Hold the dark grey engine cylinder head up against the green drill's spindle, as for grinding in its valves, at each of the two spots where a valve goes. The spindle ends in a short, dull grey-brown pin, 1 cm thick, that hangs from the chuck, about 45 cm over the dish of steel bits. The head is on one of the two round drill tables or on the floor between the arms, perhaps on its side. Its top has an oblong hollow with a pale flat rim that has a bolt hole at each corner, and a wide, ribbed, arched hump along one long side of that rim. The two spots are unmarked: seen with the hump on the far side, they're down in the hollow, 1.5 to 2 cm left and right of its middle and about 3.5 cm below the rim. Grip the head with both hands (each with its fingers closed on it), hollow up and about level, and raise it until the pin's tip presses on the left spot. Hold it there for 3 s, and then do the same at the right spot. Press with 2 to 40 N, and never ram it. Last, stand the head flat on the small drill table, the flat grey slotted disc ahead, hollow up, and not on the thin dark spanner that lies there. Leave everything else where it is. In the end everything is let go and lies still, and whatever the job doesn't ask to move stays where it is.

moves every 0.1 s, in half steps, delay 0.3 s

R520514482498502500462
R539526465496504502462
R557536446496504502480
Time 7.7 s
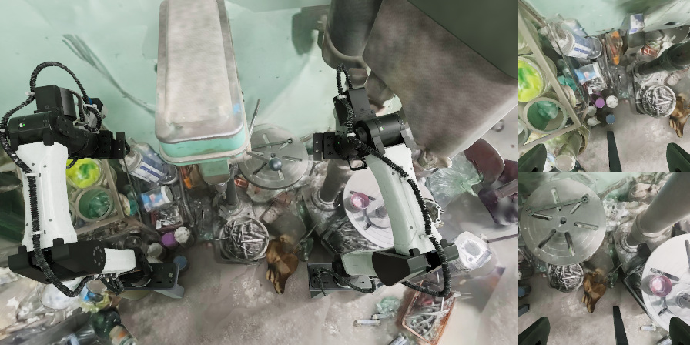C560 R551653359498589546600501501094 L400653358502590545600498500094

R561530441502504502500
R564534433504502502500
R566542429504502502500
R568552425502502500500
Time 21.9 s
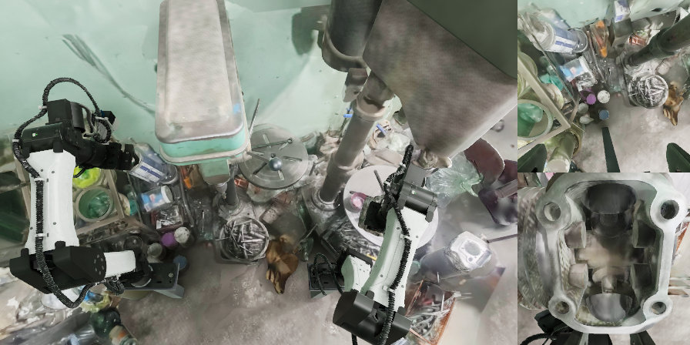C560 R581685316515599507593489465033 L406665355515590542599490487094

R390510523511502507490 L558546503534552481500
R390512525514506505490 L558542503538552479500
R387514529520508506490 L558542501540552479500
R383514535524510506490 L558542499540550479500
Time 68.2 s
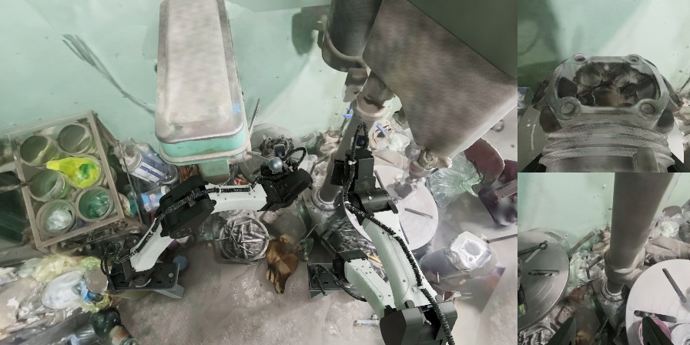C560 R568676363516560579598498481052 L517700381496534594600495506074

R468504503499484514500 L480496500508486503490
R468504503499484514500 L480496500508486503490
R468502503499484512500 L480496500508486503490
R466502503499482512500 L480496500508486503490
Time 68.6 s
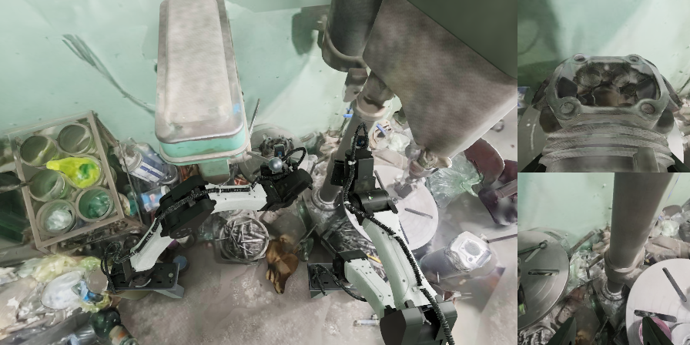C560 R568676363516560578598498481052 L517700381496534594600495507074

R466502503499482512500 L482496501506488502490
R468502503499484512500 L486496499504492502490
R466502503499482512500 L492496499504494500490
R468502503499484512500 L494496500
R468502503499484512500 L496496500
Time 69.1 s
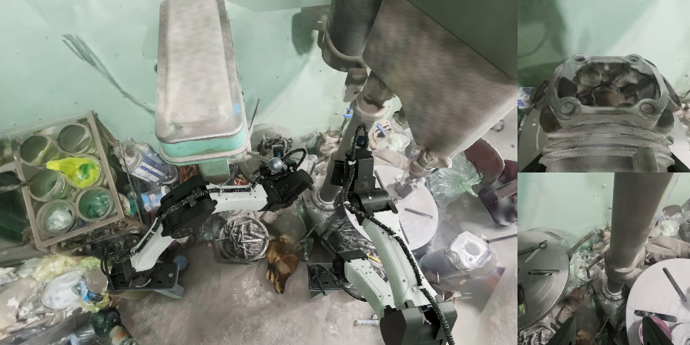C560 R568676363516560578598498481052 L515700381492532594599495510074

R468502503499482512500 L496496500
R468502503499482512500 L496496500
R466502503499482512500 L498506498500498502490
R468502503499484512500 L500514498500500504490
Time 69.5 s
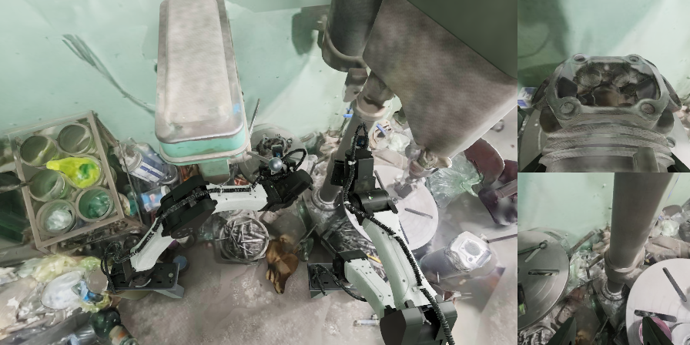C560 R568676363516560578598498481052 L515700381491531595599494512074

R468502503499484512500 L500526496498500506490
R468502503499484512500 L502536496497500508490
R468502503499484512500 L504540494497500508490
R468502503499484512500 L504542494497500508490
R468502503499482512500 L504538494498502506490
R468502503499482512500 L504534496498502506490
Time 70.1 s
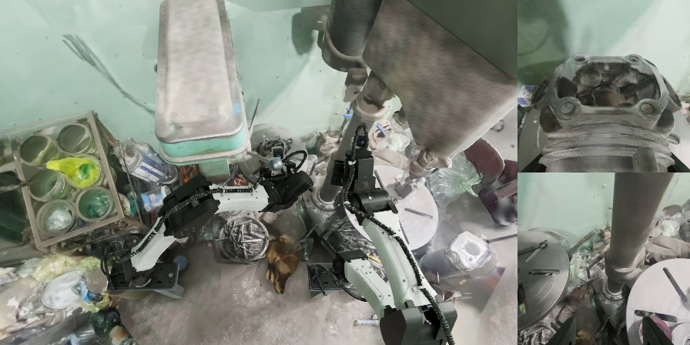C560 R568676363516560578598498481052 L515704381490532594599497512074

R466502503499482512500 L506528496
R468502503499484512500 L508526497498502504490
R468502503499484512500 L508522497
R468502503499484512500 L508516497
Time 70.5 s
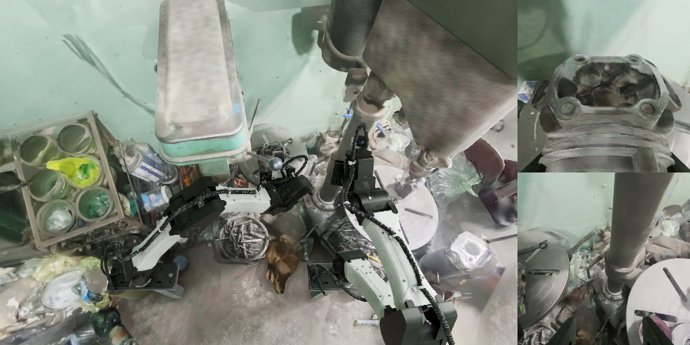C560 R568676363516560578598498481052 L515710381488534593599501512074

R468502503499484512500 L505528492496504502490
R468502503499484512500 L503544488492506505490
R468502503499484512500 L499562484485508511490
R468502503499482512500 L498582480479510516490
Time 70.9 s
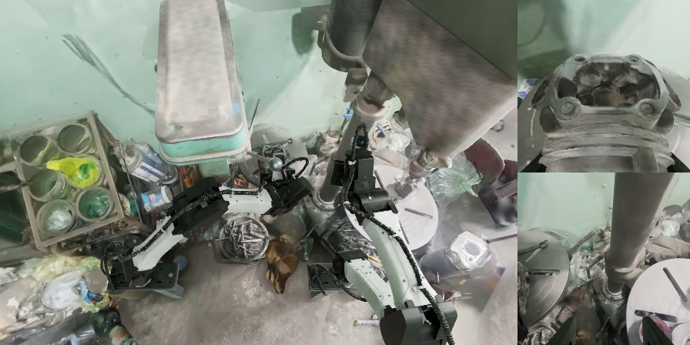C560 R568676363516560578598498481052 L515713381488534593599502512074

R468502503499482512500 L494594475474512520490
R466502503499482512500 L490608471470514524490
R468502503499484512500 L488608471470516526490
R468502503499484512500 L488608471470516526490
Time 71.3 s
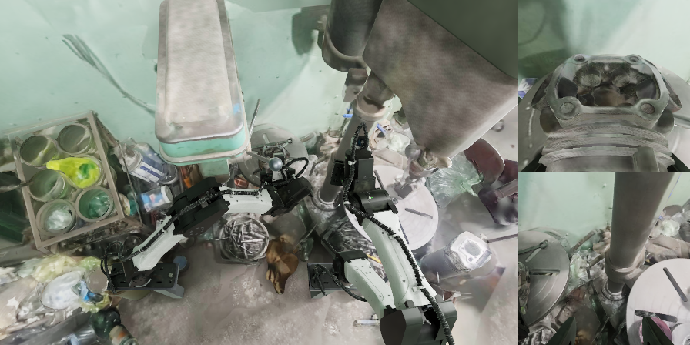C560 R568676363516560578598498481052 L515713382488533593599501513074

R468502503499484512500 L488606471470516526490
R468502503499484512500 L488606471470516526490
R468502503499484512500 L488606471470516526490
R468502503499484512500 L488606471470516526490
R468502503499484512500 L488606471470516526490
R468502503499484512500 L488606471470516526490
R468502503499484512500 L488604471470516526490
R468502503499484512500 L490604471470516526490
R470502504499484512500 L488604471470516526490
R476502502499486510500 L488604471470516526490
R482500503499490508500 L488604471470516526490
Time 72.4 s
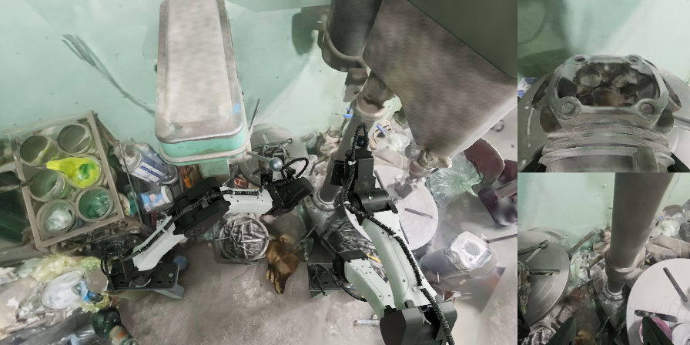C560 R567677363515560579598499482052 L515713382487533593599500513074

R484500503500492506500 L490604471470516526490
R488500501500494504500 L490604471470516526490
R488500501500494504500 L488604471470516526490
R490500501500494504500 L488604473470516526490
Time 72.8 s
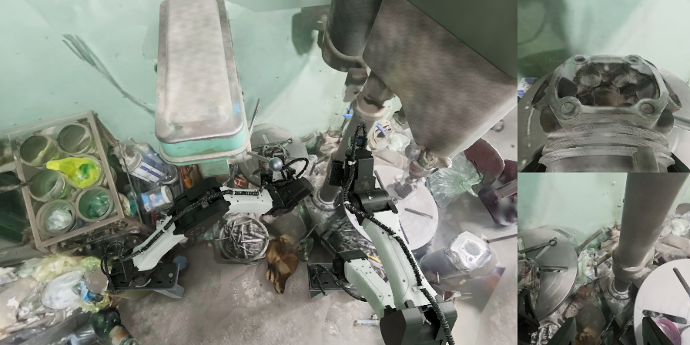C560 R565677363510561579599502486052 L515713382487533594599500513074

R490500501500494504500 L490604471470516526490
R490500501500494504500 L490604473470516526490
R490498501500494504500 L488604473470516526490
R490498501502494504500 L488604473468516525490
R492498501 L490604473468516525490
R494498502 L490604473468516525490
R494498502 L490604473468516525490
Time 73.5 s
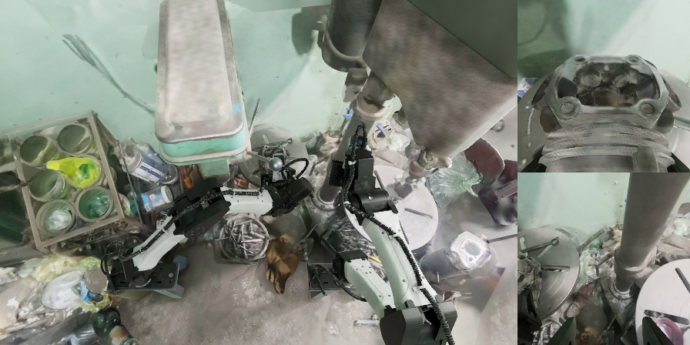C560 R564677363509561579599503487052 L515713381487533594599500514074

R494498502 L490604473468518525490
R496498502 L490604473468518525490
R496498502 L490604473468518525490
R496498502 L502562478479514512520
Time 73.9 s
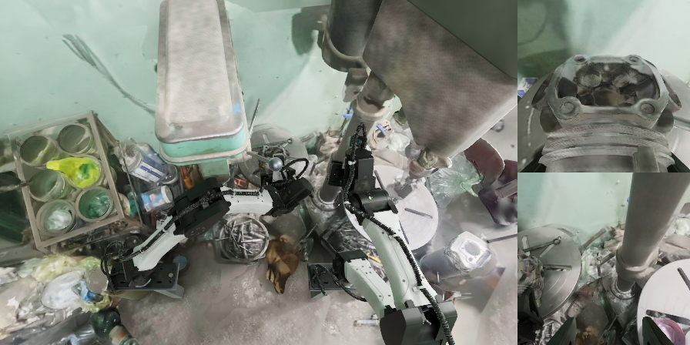C560 R564677363508561579599503487052 L515713381487532594599500514074

R496498502 L513518485490510499520
L513520485490510499516
L513518485490510499500
L512518477490512501500
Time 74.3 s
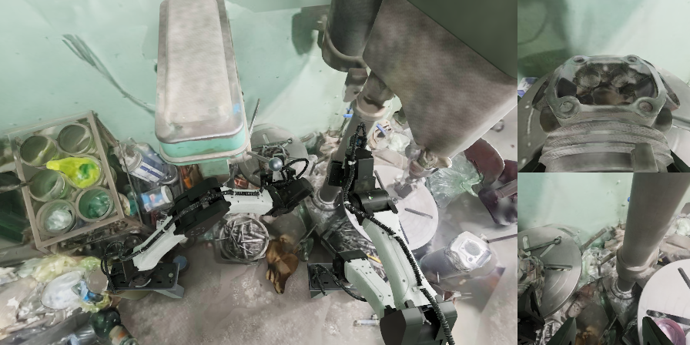C560 R564677363508561579599503488052 L515714381487533594599500514092

L513516469490514503500
L512508453488516503500
R500496502 L511500439488520505500
R500496502 L508482430490520503500
